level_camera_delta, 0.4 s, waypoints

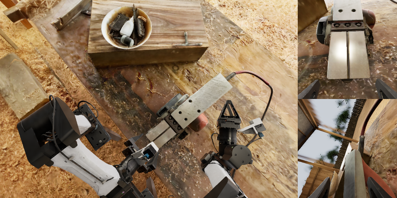R 312 583 159, 12 -7 99, 31 95 3, 60. L 14 657 15, 59 51 62, 64 16 -75, 93. Camera 748, 2 95 30, 100 -2 0

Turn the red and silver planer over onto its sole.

R498520502497500504501 L502493501500500498501
